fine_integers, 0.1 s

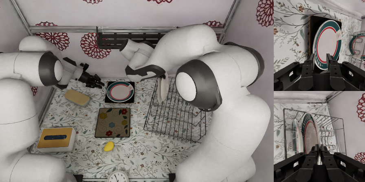R 542 -213 232, 10 -66 -74, -28 -74 61, 5. L 604 191 87, 0 -75 -67, 0 -67 75, 26. Camera -130 -54 903, 64 0 -77, -1 -100 0
54242,-21300,23233,24071,-3015,2568,491,60367,19093,8718,22983,8,-17,2640

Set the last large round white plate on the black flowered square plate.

54308,-21673,26401,23992,-2983,2559,0,60356,19094,8718,22999,16,-4,2647
